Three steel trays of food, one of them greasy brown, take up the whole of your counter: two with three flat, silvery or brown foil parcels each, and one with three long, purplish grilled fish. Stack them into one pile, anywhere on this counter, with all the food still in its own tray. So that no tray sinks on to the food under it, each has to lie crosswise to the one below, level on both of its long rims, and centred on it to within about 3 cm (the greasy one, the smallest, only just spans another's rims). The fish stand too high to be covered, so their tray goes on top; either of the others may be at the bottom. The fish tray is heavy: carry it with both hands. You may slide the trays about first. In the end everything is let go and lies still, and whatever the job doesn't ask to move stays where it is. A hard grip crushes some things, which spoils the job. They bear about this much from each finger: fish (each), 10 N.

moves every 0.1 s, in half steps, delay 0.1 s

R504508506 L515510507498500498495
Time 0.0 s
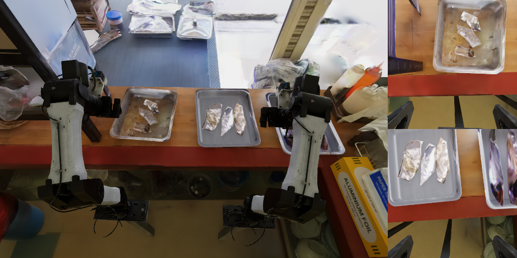C558 R579653356501589545600501495094 L427651362505588547600497495095

R509514513500500498500 L527518514498500494495
R514526523500498496488 L546534527495500490487
R518534531502496494488 L559542538495498488490
R520534533502496494493 L559542544497496488495
R527536538503496492488 L559540548497494486489
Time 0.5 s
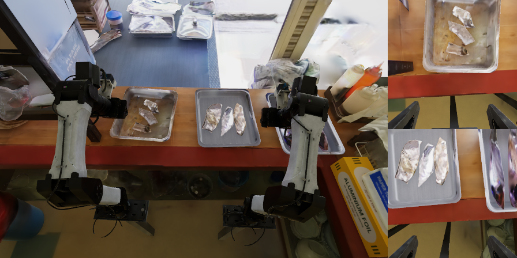C558 R580657359501590545600501496083 L435656365509590543599493492080

R529536544503496490489 L560538550499492486489
R531540546503496490494 L566540552499492484494
R527530538503498492500 L549532541499492488500
R529530538503498492490 L549530541499492488491
R529532540505496490490 L555532544499492486491
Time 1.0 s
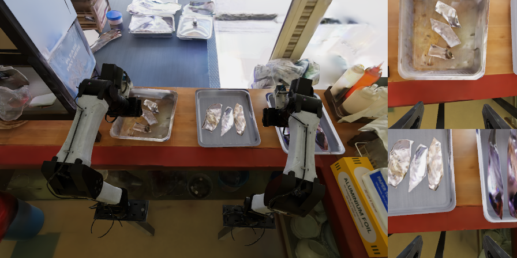C558 R584665366504589545600497497070 L447665371515591539599486494068

R531542546503496490495 L569540547497494484495
R527536536503496492500 L555536538497496486500
R529532538503498492492 L555534538499496486492
R529532540505498490492 L561534540499496484493
R531540546503496490495 L575540545497496482500
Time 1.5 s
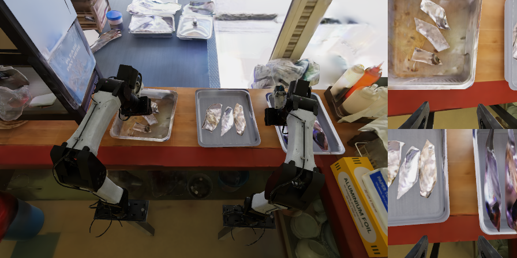C558 R588672373506588546600493499057 L457672378520591536598481496056

R527536536501496492500 L561536538497498484500
R529534536503496490493 L561536538497496484494
R529534538503498490494 L563534538497496484494
R531540544503496490500 L575540543497498482500
R527536536501498492500 L563532536497498484500
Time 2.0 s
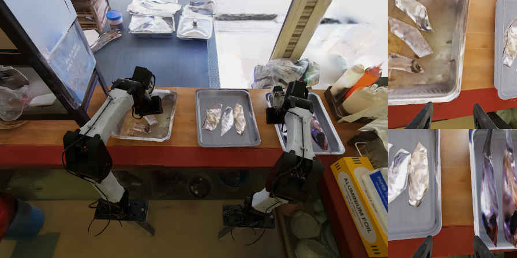C558 R592679380509588547599489501049 L468680384525591533597474498049

R528538534503498492495 L563528540499498482495
R531536538503498490495 L567524543501498482495
R533542544503496490500 L578530549499498480500
R527536536501496492500 L567520541501498484500
R528536534503498492500 L567516543501498482500
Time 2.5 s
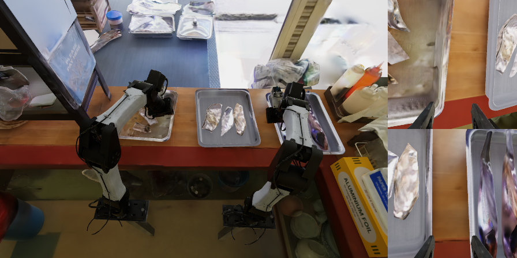C558 R596687387512587548599485503044 L479690390531591528595468500044

R529536536503498490500 L569514545501498482500
R533544542503498490500 L580522553501498480500
R526538534501498492500 L567520539499500482500
R528536534501498492495 L567524537497500482500
R529532536503496490495 L569520541499498482500
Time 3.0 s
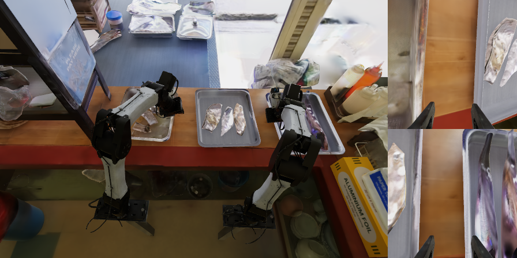C558 R600695393514586549598482504043 L490697396537589525592461501044

R531534538503496490500 L573520545499498482500
R529530536503498492500 L569522537499500482500
R526520532503498492500 L558518530499500484500
R522510531505498492500 L548510527499500486500
R522504529505498492500 L542504525499500488500
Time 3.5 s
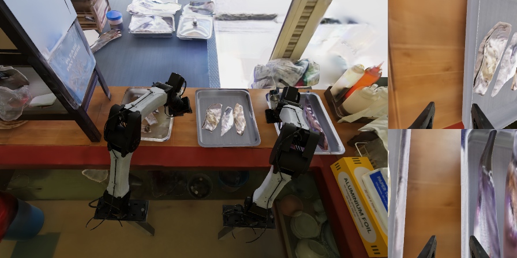C558 R604703398516586549597479506040 L500704402543587523589455503044

R520500527506500494500 L540502523501500488500
R520498525506500494500 L535504518499500490500
R517498521506500496500 L531506514499500490500
R517498519504500496500 L531506516499502492500
R517498519504500496500 L531504516499502492500
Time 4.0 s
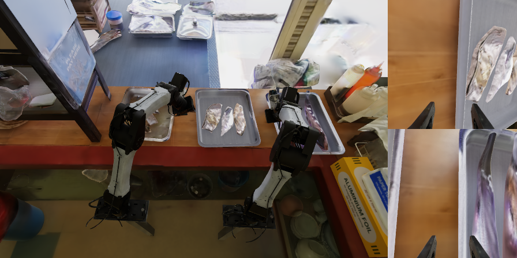C558 R605704401517585550597477506040 L504705404546586523588452504044

R515500519 L531504516501502492500
R513498517 L525502508499502492500
R513496513 L521502507500502494500
R513492513 L517500507
R511492511 L517500507
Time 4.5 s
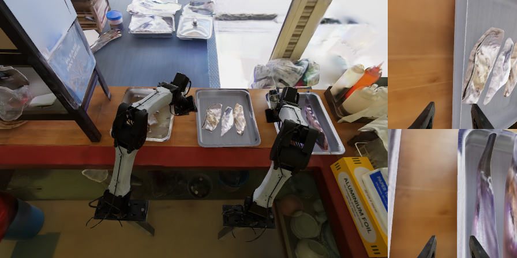C558 R606706402517585550597476507040 L506706406547585523587451504044

R511492511 L514498505
R511494509 L514498505
R509496509 L512498505
R506498506 L510498503
L506498502
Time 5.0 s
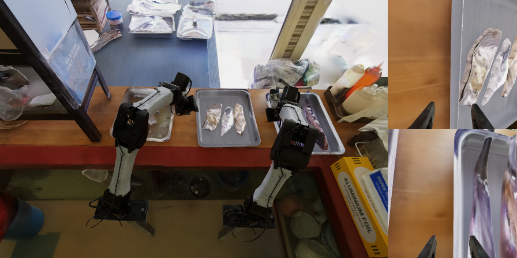C558 R607705403518584551597475506040 L508706406548585522586450504044

hold
hold
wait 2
R504510500 L508514501
R508522499 L516528503
R514538499 L526546504
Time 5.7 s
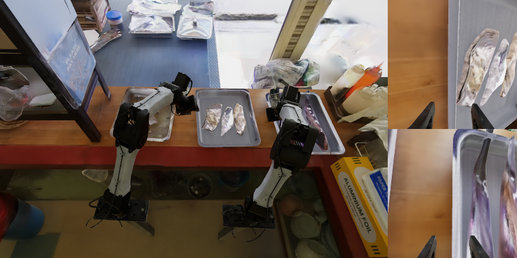C558 R608705404519583552597475506040 L509707407549584523586449503044

R514550495500502500500 L530554504500500500500
R511554491 L528552504
R503544490 L516534505
R502536494498498500493 L510528503
R500532494498498500493 L506526504
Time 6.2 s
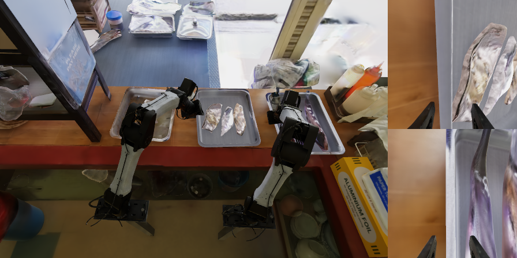C558 R611711404520583552596474504038 L515715407551583522585448502044

R499534492 L506530502
R499538488 L504534500
R497536486 L502534498
R497534486 L500532500
R495534486 L500530500
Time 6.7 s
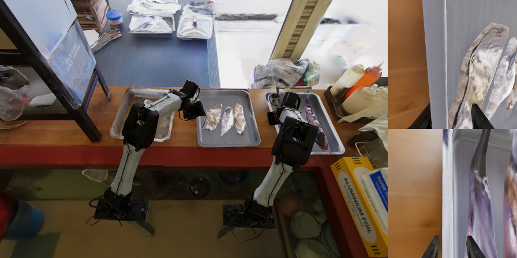C558 R613714405521582553596472504033 L518718407552583522585447502044

R495534488 L500528498
R493530486 L498524498
R491524487 L496518498
R491520487 L492514499
R491520487 L490514499
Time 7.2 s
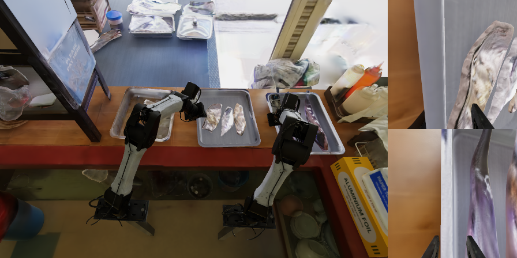C558 R614716405522582553596472504033 L519720407552583522585447502044

R491520487 L490514499
R491518489 L492514497
R491512493 L492514497
R496506496 L494512494
R496502498 L496508496
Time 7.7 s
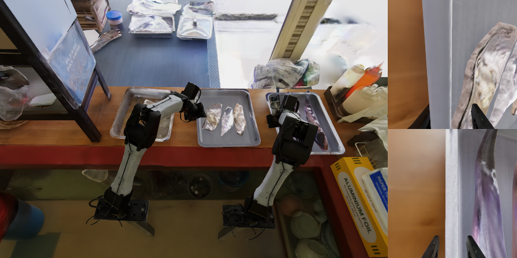C558 R613718403520583551596473505033 L518721408550583523585448503044

L498504498
hold
hold
L500500500500500500460
L500500500500500500460
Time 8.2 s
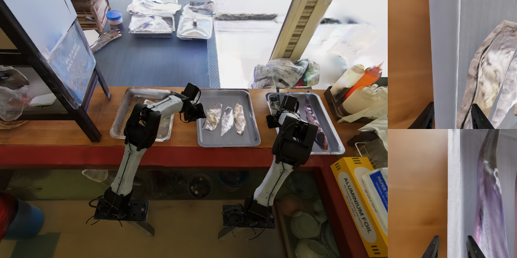C558 R612718403520584551596474505033 L518721407549584523586449503033

L500500500500500500479
L506494502500500496490
L506494500500500496490
L506494500500500496490
L504484502
L502474502
L498450502500500494490
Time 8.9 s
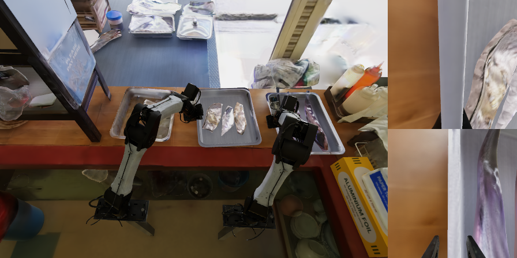C558 R612719403520584551596474505033 L517722407548585523587450503011

L496430500499500492490
L496404498499502488490
L496378498501502484490
L494352500501502480490
L498354504505502480490
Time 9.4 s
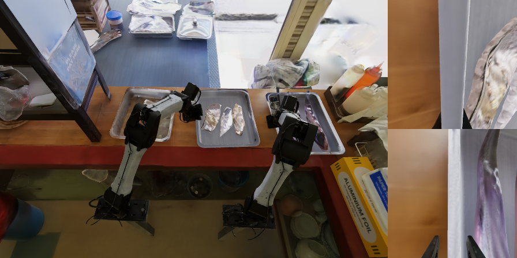C558 R612719403520584551596474505033 L515722406544588520589454504011

L499334508508502475490
L507342510510502473490
L515346513512502473490
L521354515516502471490
L525358516518502471490
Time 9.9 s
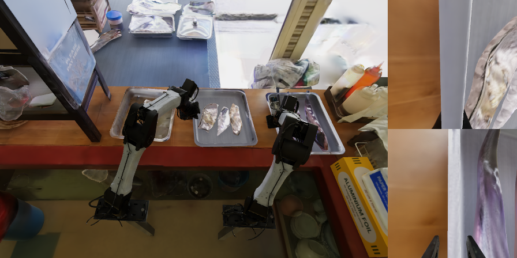C558 R612719403520584551596474505033 L511718405541590516590458507011

L527360516518502469490
L527360518518502469490
L523340518518502469490
L530348522522504468490
L536362526524506466490
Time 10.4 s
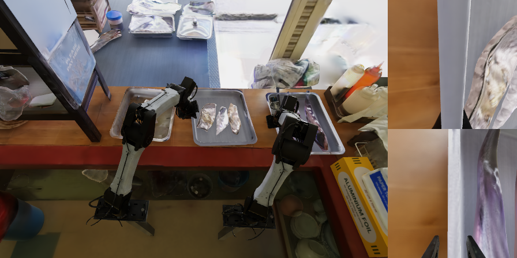C558 R612719403520584551596474505033 L509714403539591514591459511011

L540356523526508466490
L544372521524510466490
L545382519522510468490
L545392519524510468490
L545396519524510468490
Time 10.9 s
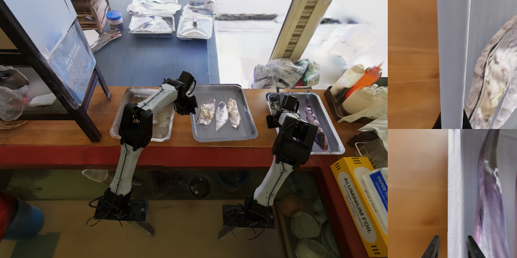C558 R612719403520584551596474505033 L507708404540591515590459512011

L547398519524510466490
L548398521524510466490
L545404519522510468490
L543418519520510471490
L539442519516508475490
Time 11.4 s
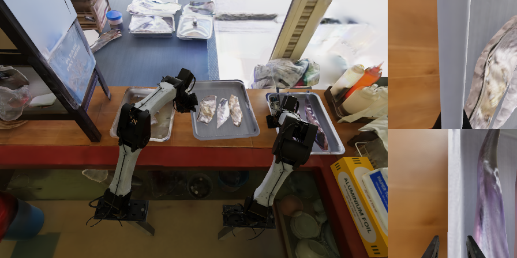C558 R612719403520584551596474505033 L509701404544588518588454509011

L531470518513508481490
L521494513507504489490
L511508509
L502514506
L500516502
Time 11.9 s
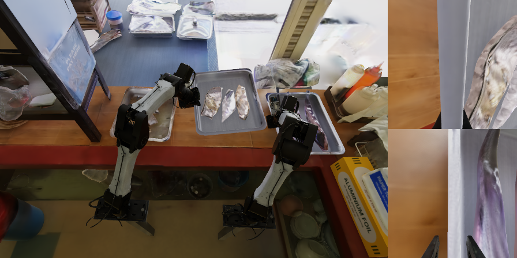C558 R612719403520584551596474505033 L513693407553581523583445503011

L500516502
L500516500
L500516500
L498516498
L498516498
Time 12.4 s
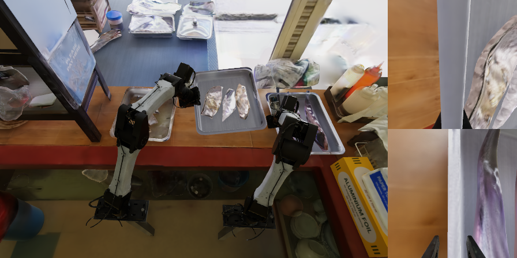C558 R612719403520584551596474505033 L513693407554581524583444503011

L498516498
L487510493498494502490
L475502490500488500490
R500498500502500500467 L448498476498476500490
R500500500502500500467 L426476467500466500490
R488488501500500500487 L412450472506456498490
R472480502500500500489 L409436488514450497490
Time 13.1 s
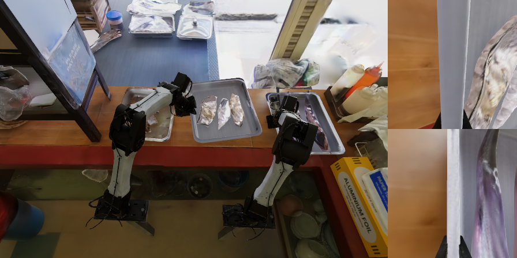C558 R613719403520583551596473505012 L507702399549585520584448514011

R470476500500500500489 L426436505518454495490
R446472498500500502489 L426450505516452497490
R420466500 L421468495512448501490
R422466503 L429480495508456503490
R412466508 L423484491506452506490
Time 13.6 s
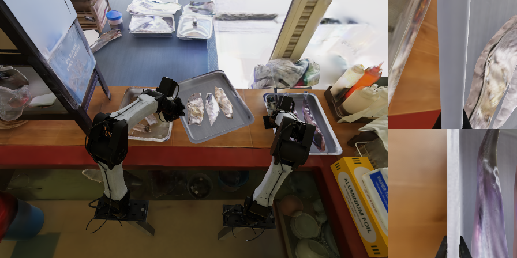C558 R607719402521584549596473505012 L493697392545583533577446533011

R409466512506500504490 L418480496508448505490
R423466511506500504490 L426478501511452507490
R417464512508500503490 L422472503513450507490
R411466514510500503490 L420472506515446507490
R425464513510500503490 L428476507515452507490
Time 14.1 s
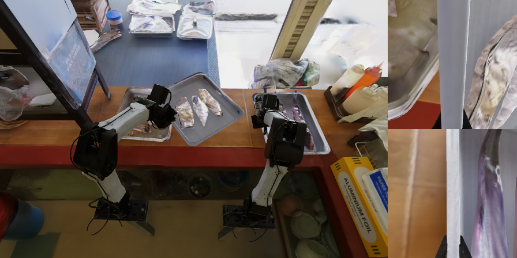C558 R593719401521586547596473506012 L483698385536585538569448551011

R417464516510500503490 L420478508513448511490
R411464518510500503490 L416478510513444511490
R425464515510502503490 L423480511513450513490
R417464516512502503490 L416480510513446515490
R411464516512502503490 L410482510513442515490
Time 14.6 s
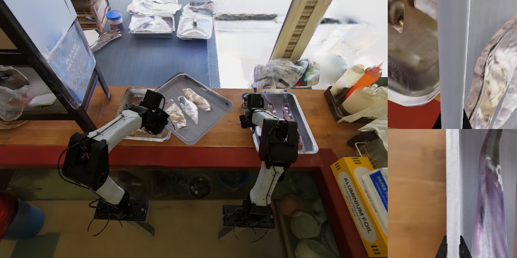C558 R579719401521586547596473507012 L474697380527586543555450566011

R425464515512502503490 L419482512513448515490
R419464516512502505490 L410484510511444517490
R413464518512502505490 L407484511511440519490
R427464519512504505490 L415484512512446521490
R417464522512502505490 L407484511510442523490
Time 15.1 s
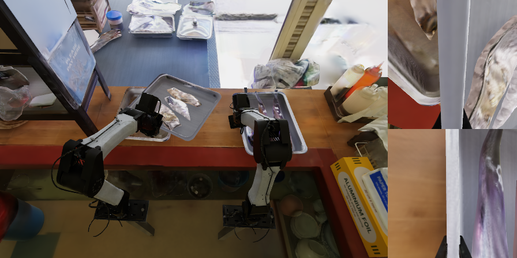C558 R565719401521586547596472507012 L467697377518587546539451578011

R410464526512502505490 L401486511510440523490
R422464530512504505490 L409486512512446525490
R414464534514504505490 L399486513510442527490
R410464536514504505490 L395484515510438529490
R424464535514506505490 L401484517510444529490
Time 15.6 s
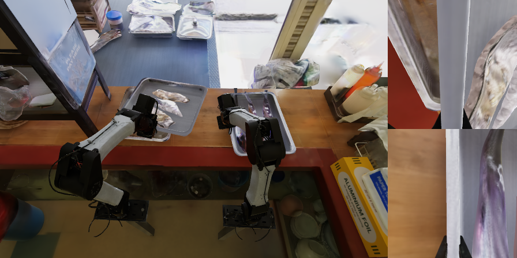C558 R551719399520587546596473509012 L460698375509589545520455587011

R420470536516504505490 L405498519512450531490
R422476534516504505490 L411510520512456533490
R426480535516506505490 L417518520512462535490
R438482534514504505490 L423514521512468535490
R444484532514504505490 L428504527514472535490
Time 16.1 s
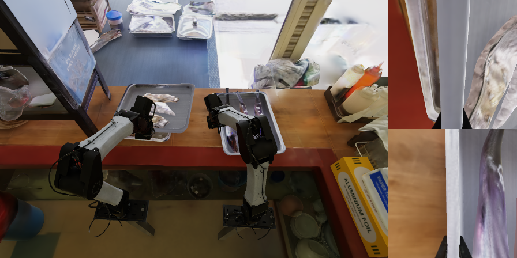C558 R539719400520586546596473508012 L455702373503591542505458591011

R448488528512504505490 L430494533517476537490
R448490528512504505490 L432490535519476537490
R448492526510502505490 L432490533517478537490
R450492524510502505490 L430492531515478537490
R451494521508500505490 L430494527515478539490
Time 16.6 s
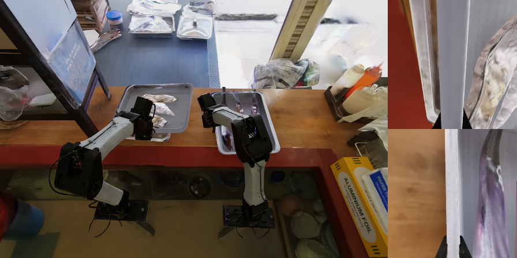C558 R534719401521585548596473506012 L455702374503590543502457590011

R453496519508500505490 L432494527513478537490
R451498519508500505490 L435492523513480537490
R455498519506500506490 L441490518510482533490
R459498517506498506490 L447488516510484529490
R463498517506498506490 L455486513510486525490
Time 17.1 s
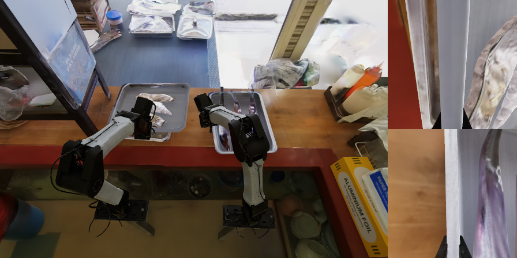C558 R531719402522585549596472505012 L452703375496590544502456590011

R467498514506498506490 L457486513510486525490
R467498514506498506490 L457486513510486523490
R467498514506498506490 L459488511510486521490
R469498514504498506490 L465488510507488520490
R477498512504498506490 L476490508507492514490
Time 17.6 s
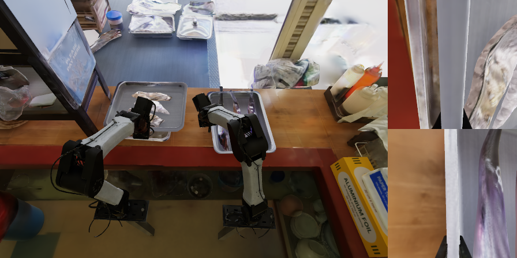C558 R530719403522584549596472504012 L449702376489588546502454589011

R487498509 L486492505505496508490
R494498506 L494494504
R494498506 L500496502
R494498506 L502496502
R496498506 L502496502
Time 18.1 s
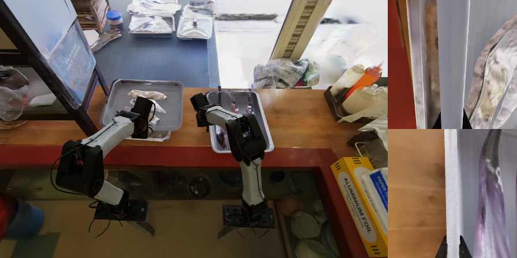C558 R528719403522584550596473505012 L446702377483587547502453588011

R496498506 L502498502
R496498506 L502498502
R496498506 L502498502
R496498504 L502498502
R496498504
R498498504
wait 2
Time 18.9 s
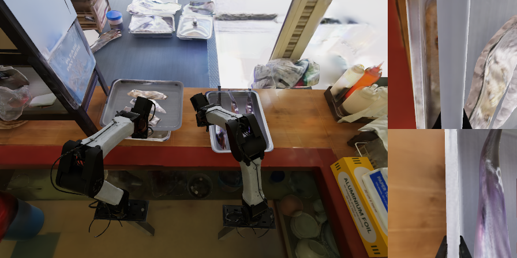C558 R527719404521584551596473505012 L447702377483587547502453588011

L502510504
L502522504
L502532504
L502542502
L502546498
L500546496
L499540490492500501490
